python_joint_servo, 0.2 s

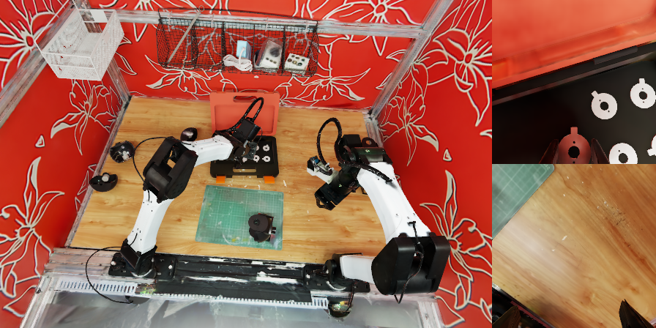R joints 7 74 63 -74 -5 -39, 217 -265 154, 7 10 -99, 71 -71 -2, 78. L joints -37 129 92 -18 -14 -17, 466 7 42, 59 -14 -80, -24 -97 -1, 25. Camera -153 -9 897, 54 1 -84, 6 -100 2
right.servo_j([0.116, 1.297, 1.103, -1.296, -0.090, -0.681])
right.gripper.move(0.078)
left.servo_j([-0.652, 2.246, 1.598, -0.311, -0.247, -0.305])
left.gripper.move(0.025)

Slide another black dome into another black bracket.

right.servo_j([-0.139, 1.446, 1.263, -1.362, -0.056, -0.712])
left.servo_j([-0.682, 1.970, 1.326, -0.216, -0.048, -0.040])
left.gripper.move(0.022)
